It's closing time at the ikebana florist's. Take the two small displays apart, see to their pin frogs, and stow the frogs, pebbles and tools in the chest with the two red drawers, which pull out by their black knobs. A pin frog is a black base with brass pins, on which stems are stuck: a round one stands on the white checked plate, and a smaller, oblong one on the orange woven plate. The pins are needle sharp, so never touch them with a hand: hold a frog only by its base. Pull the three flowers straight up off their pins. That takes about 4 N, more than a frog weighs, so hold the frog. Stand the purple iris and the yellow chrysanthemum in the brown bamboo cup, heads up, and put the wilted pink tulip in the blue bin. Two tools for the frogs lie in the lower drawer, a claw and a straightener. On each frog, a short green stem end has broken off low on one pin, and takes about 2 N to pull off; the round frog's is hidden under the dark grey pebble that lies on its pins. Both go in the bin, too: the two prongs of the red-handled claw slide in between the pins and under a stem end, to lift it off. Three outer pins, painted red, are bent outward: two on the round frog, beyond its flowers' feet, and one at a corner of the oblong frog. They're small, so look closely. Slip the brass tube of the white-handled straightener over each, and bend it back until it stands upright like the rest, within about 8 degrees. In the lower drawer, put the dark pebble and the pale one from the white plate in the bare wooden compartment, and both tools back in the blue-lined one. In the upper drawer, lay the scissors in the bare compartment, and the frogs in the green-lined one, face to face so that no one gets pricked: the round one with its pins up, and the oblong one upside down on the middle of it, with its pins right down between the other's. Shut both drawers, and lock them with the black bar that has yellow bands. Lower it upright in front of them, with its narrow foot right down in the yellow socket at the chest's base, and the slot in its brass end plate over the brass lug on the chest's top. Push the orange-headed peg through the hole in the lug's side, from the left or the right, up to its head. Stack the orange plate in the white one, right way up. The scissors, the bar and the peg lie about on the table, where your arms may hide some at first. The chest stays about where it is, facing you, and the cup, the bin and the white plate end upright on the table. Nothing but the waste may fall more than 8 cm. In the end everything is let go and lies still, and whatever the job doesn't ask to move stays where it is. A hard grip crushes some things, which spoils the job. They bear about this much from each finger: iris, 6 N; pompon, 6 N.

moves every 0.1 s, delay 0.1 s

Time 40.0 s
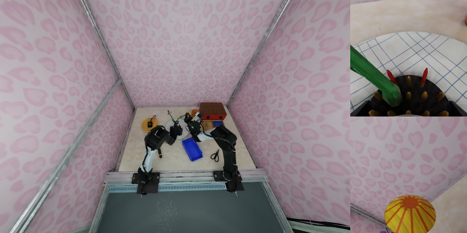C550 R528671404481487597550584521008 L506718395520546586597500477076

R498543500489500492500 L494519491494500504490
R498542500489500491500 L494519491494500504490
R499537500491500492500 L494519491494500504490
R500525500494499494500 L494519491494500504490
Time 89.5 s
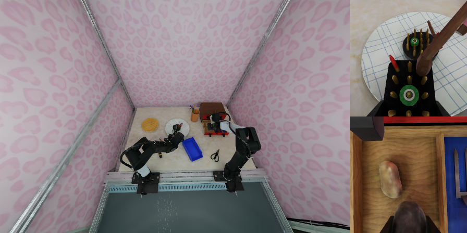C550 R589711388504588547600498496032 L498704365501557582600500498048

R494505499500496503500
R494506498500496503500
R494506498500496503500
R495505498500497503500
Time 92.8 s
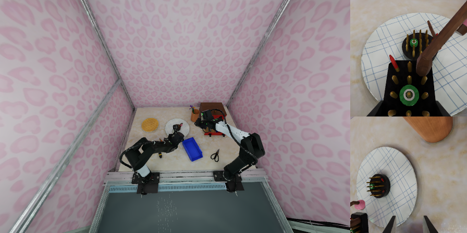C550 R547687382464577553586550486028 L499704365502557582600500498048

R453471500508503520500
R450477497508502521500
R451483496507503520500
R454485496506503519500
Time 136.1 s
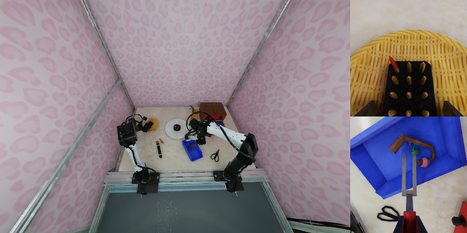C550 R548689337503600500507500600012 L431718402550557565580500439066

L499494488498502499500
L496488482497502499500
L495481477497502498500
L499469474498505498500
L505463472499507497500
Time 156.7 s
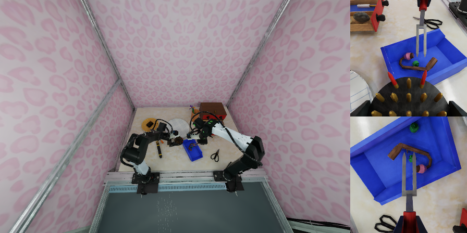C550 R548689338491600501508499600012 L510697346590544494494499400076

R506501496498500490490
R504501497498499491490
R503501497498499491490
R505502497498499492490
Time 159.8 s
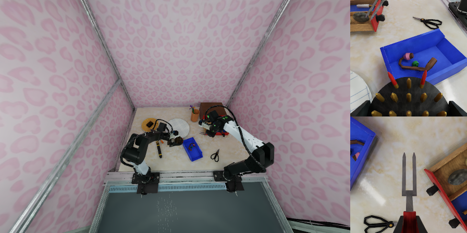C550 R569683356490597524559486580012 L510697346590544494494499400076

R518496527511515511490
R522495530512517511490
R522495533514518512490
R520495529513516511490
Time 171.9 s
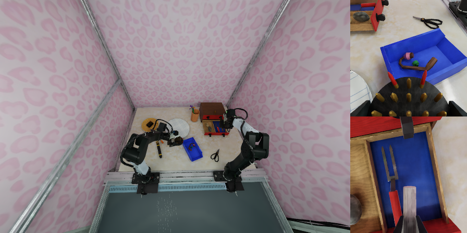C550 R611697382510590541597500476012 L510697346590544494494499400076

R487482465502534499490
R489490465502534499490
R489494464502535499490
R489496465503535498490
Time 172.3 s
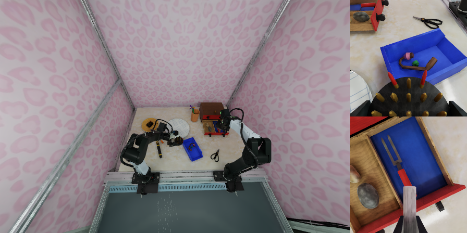C550 R603692373521590537588500452012 L510697346590544494494499400076

R488498466503535498490
R489503465504535498490
R489506465504535498490
R489511467504535498490
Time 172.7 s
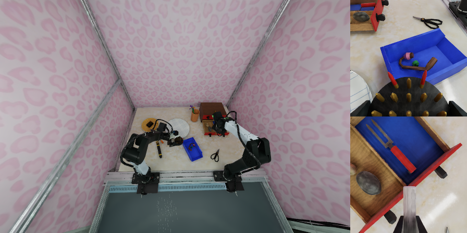C550 R595693365529591530572500430012 L510697346590544494494499400076

R489514469505535498490
R490523470503533498490
R491530469502532497490
R496526474502527497490
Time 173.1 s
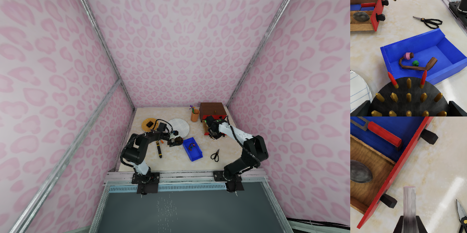C550 R587699357535591522550502413012 L510697346590544494494499400076

R496526475503526497490
R495527476503525497490
R494528479502521496490
R495528484501516496490
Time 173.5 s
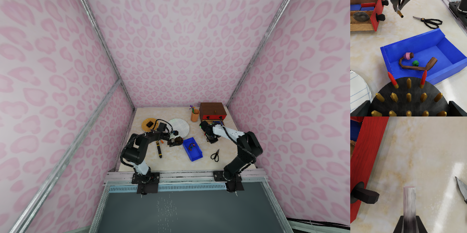C550 R583708351539591514529502404012 L510697346590544494494499400076

R499525489502510497490
R502523492501505497490
R506521490499503496490
R508519489498502496490
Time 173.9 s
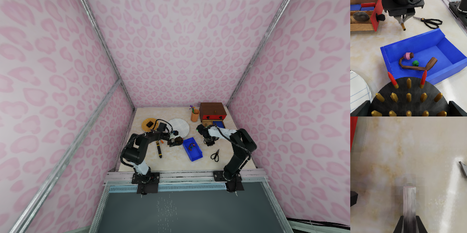C550 R580716349541591511521502402012 L510697346590544494494499400076

R508513489498502496490
R508506490499501496490
R507502492499501497490
R507501492499501497490
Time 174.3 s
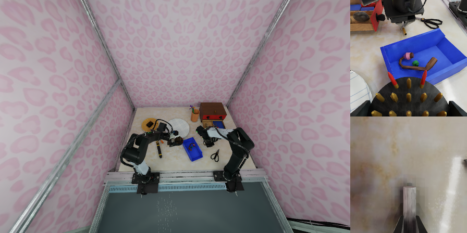C550 R581720348541591510520501402012 L510697346590544494494499400076

R507501491499501496490
R508500491499501496490
R507500491498501496515
R507500492498501497515
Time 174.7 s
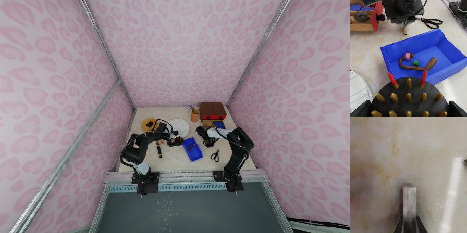C550 R581720348542590511520502402013 L510697346590544494494499400076

R505500493498501498512
R503498498
R501497501
R501497501
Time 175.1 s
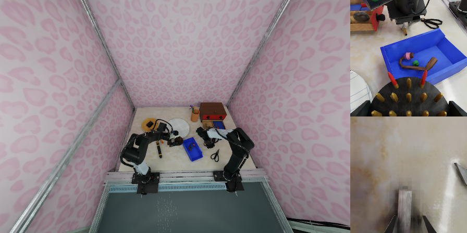C550 R582721346544589508519499402026 L510697346590544494494499400076

R500498502
R500498502
R501489500500499499500
R503480497498499499500
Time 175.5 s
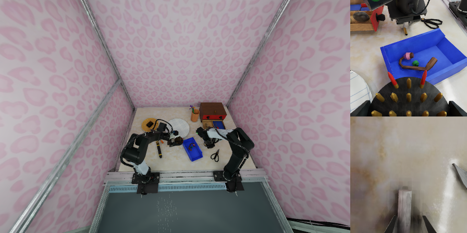C550 R583721345545589507519499402026 L510697346590544494494499400076

R500473501500499500500
R497471506503499501500
R497480506
R499489503
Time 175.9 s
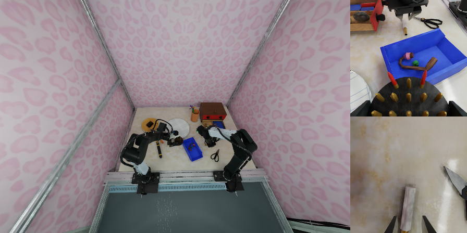C550 R582714346544589508519500402026 L510697346590544494494499400076

R500495501
R499497502
R498497504
R498497504
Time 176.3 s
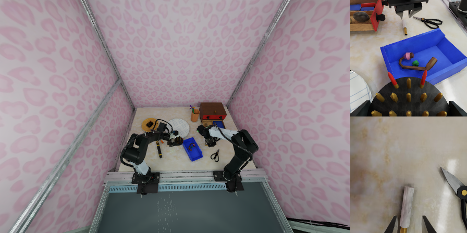C550 R583713345544589508519499402026 L510697346590544494494499400076

R498497504
R499498503
R499498502
R499499502
R499499502
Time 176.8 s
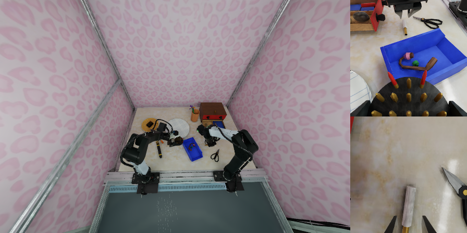C550 R583712346544589509519500402026 L510697346590544494494499400076

hold
hold
hold
R500500501500492500500
R500500502500483499500
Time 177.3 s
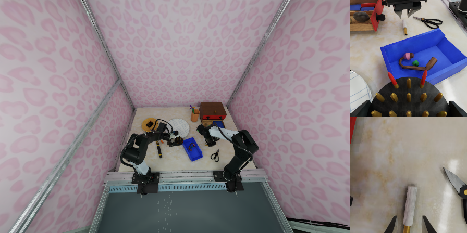C550 R582712346544589509520500402026 L510697346590544494494499400076

R501500502501477498500
R502503502500473497500
R502504503500472497500
R501504505501472497500
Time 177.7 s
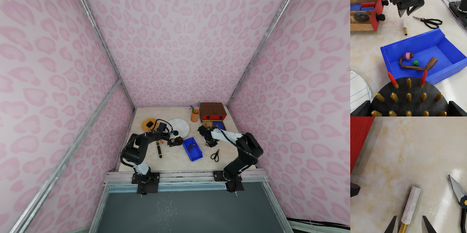C550 R583711346542589519540501408026 L510697346590544494494499400076

R501503505501472497500
R501503506502472497500
R501503506502472498500
R500503506502472498500
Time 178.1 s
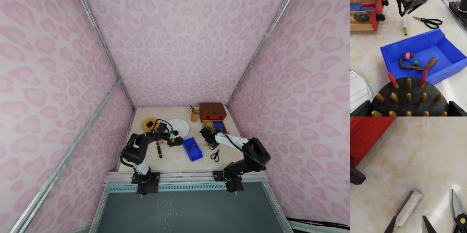C550 R584711346537588530564500423026 L510697346590544494494499400076

R499503507501472499500
R498503508501472500500
R498504507500472501500
R495505506500472502500
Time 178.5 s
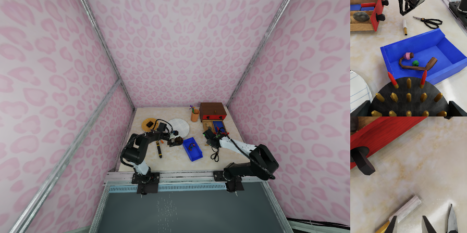C550 R586710346531586541582498443026 L510697346590544494494499400076

R493505506500471503500
R491505506500470503500
R491504507500470504500
R490503507501469504500
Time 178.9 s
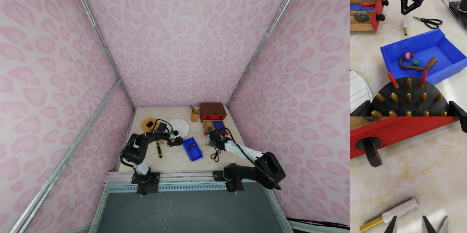C550 R587710346521586546594496466026 L510697346590544494494499400076

R489503507501469504500
R488503507501468504500
R488502507501468505500
R488502507502468505500
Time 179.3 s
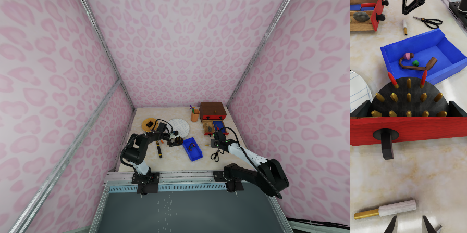C550 R588710346508588548599495491026 L510697346590544494494499400076

R487501506503467506500
R486500506503467506500
R486499506503467506500
R486499506504466506500
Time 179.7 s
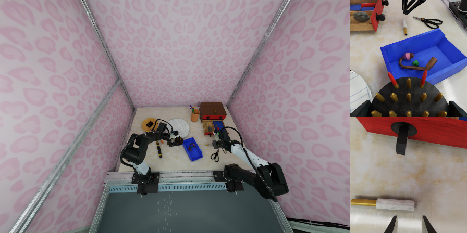C550 R589711346496589546598496517026 L510697346590544494494499400076

R486498506504466506500
R487498506503466506500
R487497506503467506500
R487495507504467506500
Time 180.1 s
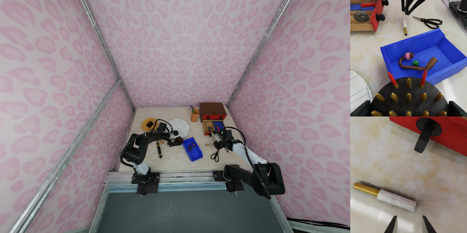C550 R589712345483589542590497543026 L510697346590544494494499400076

R487494506504467506500
R487495505503467506500
R488495504503467507500
R489495502503468507500
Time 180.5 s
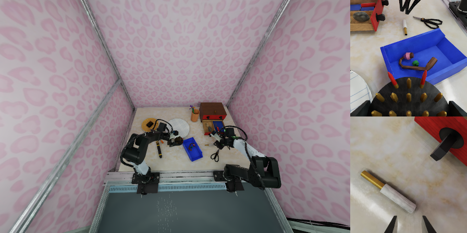C550 R589712346472590535574497567026 L510697346590544494494499400076

R489496501503468508500
R489496500502469508500
R489496500502469508500
R490496499502470508500
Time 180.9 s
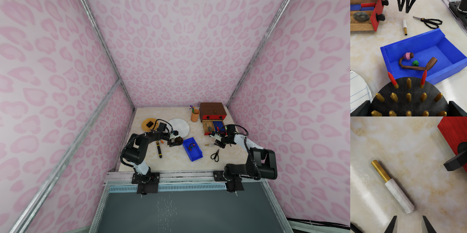C550 R589711347464590525553498585026 L510697346590544494494499400076

R490497497501470509500
R490497496500471509500
R491498495500471509500
R491497495499472509500
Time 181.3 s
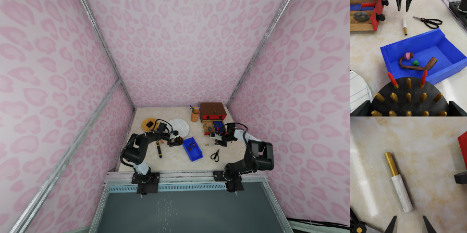C550 R590711347459590513526498597026 L510697346590544494494499400076

R491498496499473509500
R490498497499474509500
R490499495498482509500
R490499494498490509500
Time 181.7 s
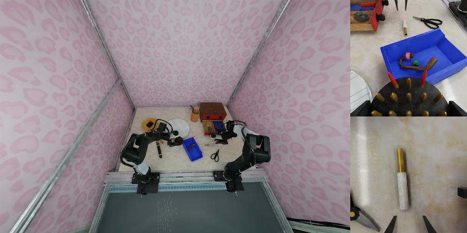C550 R590710349456590502500498600026 L510697346590544494494499400076

R490500493498496508500
R490500495498499508500
R490500496497500508500
R491500496497501508500
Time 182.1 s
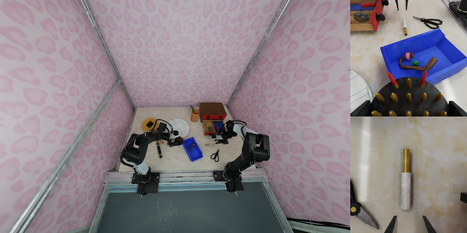C550 R590710348456590499493497600026 L510697346590544494494499400076

R491500497497501507500
R493500498498501506500
R495500499499501504500
R497500500
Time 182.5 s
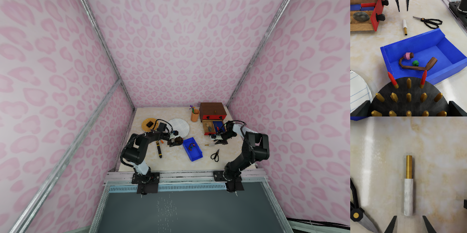C550 R588710347451587497493499600026 L510697346590544494494499400076

hold
hold
hold
hold
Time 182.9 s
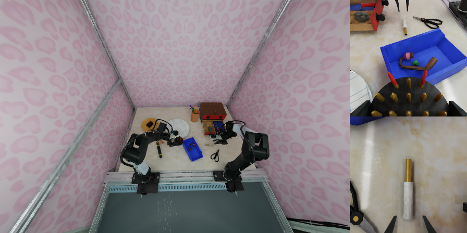C550 R587710347450586497493499600026 L510697346590544494494499400076

hold
R500510503502501499500
R498517506503502499500
R497519508504502499500
R496518508503502499500
R495515507503501499500
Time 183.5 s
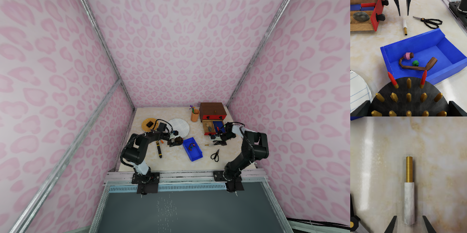C550 R587714347450587498494499600026 L510697346590544494494499400076

R494513504
R494510503
R495508502501500500500
R494507501
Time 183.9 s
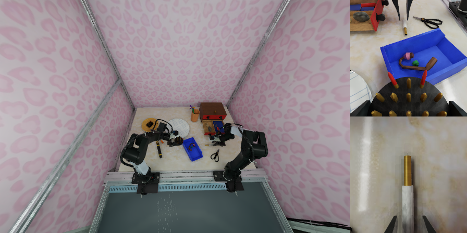C550 R586718347450587499495499600026 L510697346590544494494499400076

R493508498500500500500
R492508497499499500500
R494506499
R496503501
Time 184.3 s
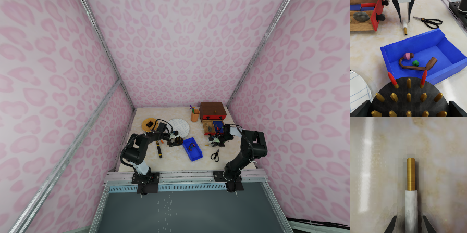C550 R585720346450587497495500600026 L510697346590544494494499400076

R497502502
R497501502
R497501502
R497501502
R498501501
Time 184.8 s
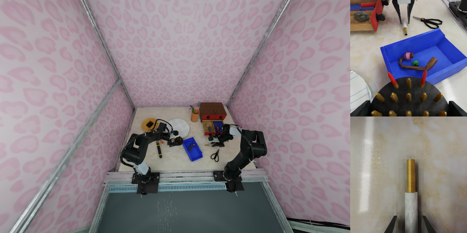C550 R584720346450587497494500600026 L510697346590544494494499400076

hold
hold
hold
R499500500500500500480
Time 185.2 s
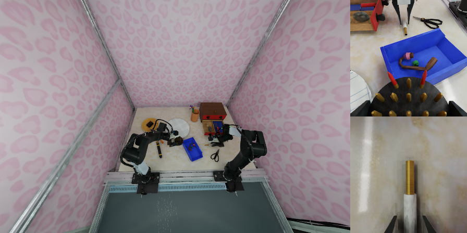C550 R584721347450587497494500600026 L510697346590544494494499400076

R499500500500500500480
R500500500500500500491
R500500500500500500494
R500500500500500500494
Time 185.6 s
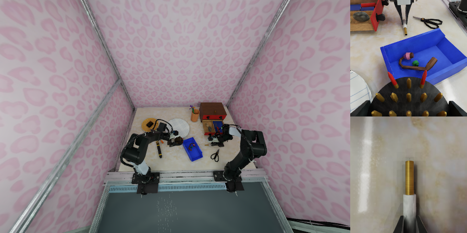C550 R584721347450587497494500600012 L510697346590544494494499400076

R500500500500500500494
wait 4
R500494493498500501490 L501496503507500500490
R500488485495501501490 L502493506514500500490
R499476481494502502490 L501488509522500500490
R498465479495504502490 L500482510528500499490
R490458483494509503490 L500481513532499499490
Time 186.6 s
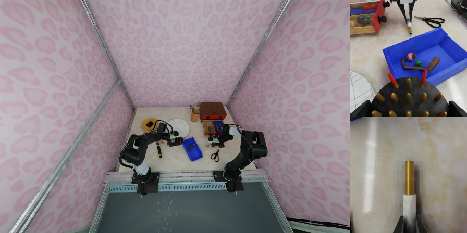C550 R583718344450586494494503600012 L510696346590544498494508400076

R483456488492514505490 L500483514534499499490
R474459493488518507490 L500486516534499499490
R466461498487519509490 L499487518534498499490
R474471500490516507490 L500488517527498499490
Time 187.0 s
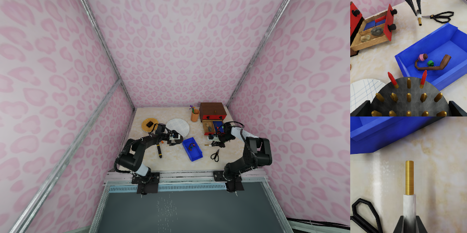C550 R578707340446584495506510599012 L510693348590543509494534406076

R473472501490517508490 L500486517528498499490
R470471503489519508490 L500484518531498499490
R463470505489520510490 L499483518534498499490
R461470507490521511490 L499482519536498499490
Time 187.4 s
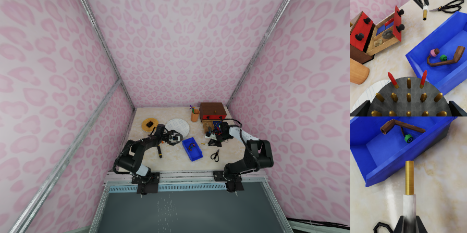C550 R569701338440580492519523595012 L509692350590540518494553415076

R461473509490522512490 L498481521538497498490
R460476510490523512490 L498480522539497498490
R459480510490523513490 L497480522539496498490
R459482509490523513490 L497481523539496498490
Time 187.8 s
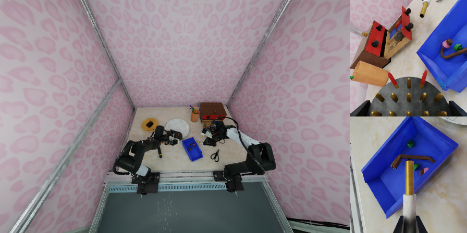C550 R557696337433574494534538586012 L509691353590533528493574433076

R459484511490523513490 L496487521537495498490
R459485512490523514490 L496490519537495498490
R458487512490524514490 L497500515532495498490
R457489513490524515490 L498506512528496499490
